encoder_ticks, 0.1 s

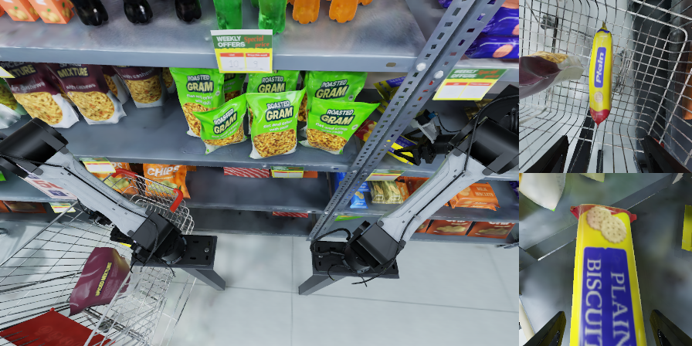R joints -48 132 94 -62 -49 -107, 358 -437 33, 48 59 -65, 79 -61 3, 78. L joints 62 135 30 26 -5 -21, 104 457 -175, 2 21 -98, 99 -11 -1, 73. Camera -139 3 651, 51 2 -86, 5 -100 0
1503,3554,3114,1345,1494,836,78,2753,3579,2386,2346,1991,1805,73

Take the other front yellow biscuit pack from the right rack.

1508,3566,3111,1343,1518,839,94,2753,3579,2386,2346,1991,1805,74
